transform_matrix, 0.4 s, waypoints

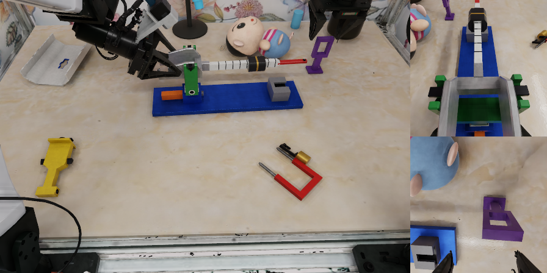R 486 -259 124, 13 5 -99, 7 -100 -4, 60. L 393 91 115, 4 -86 -51, -100 -4 0, 56. Camera -111 36 481, 63 -1 -77, -2 -100 -1
right matrix: 0.989 0.075 0.130 0.486 0.068 -0.996 0.053 -0.259 0.133 -0.043 -0.990 0.124; gripper: 0.060
left matrix: 0.018 -0.999 0.036 0.393 -0.508 -0.040 -0.860 0.091 0.861 -0.003 -0.509 0.115; gripper: 0.056

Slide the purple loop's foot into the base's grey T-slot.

right matrix: 0.986 0.037 0.164 0.494 0.037 -0.999 0.005 -0.274 0.164 0.002 -0.986 0.120
left matrix: 0.017 -0.999 0.038 0.393 -0.505 -0.041 -0.862 0.092 0.863 -0.005 -0.505 0.115; gripper: 0.040
